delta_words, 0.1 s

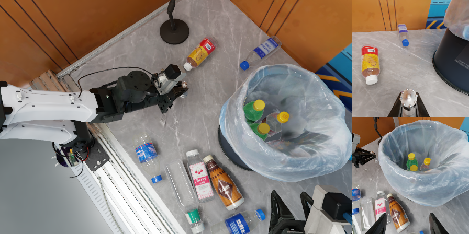R 218 464 -22, 0 57 82, 100 8 -5, 56. L 20 623 286, 83 38 40, 45 -4 -89, 16. Camera 747, 0 96 30, 100 0 0

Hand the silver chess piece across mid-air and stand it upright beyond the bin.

R left 8 down 8 near 4 tipaway 5 ccw 4 tipright 2 open 1 L right 16 up 17 near 28 tipaway 2 cw 7 tipright 2 close 6
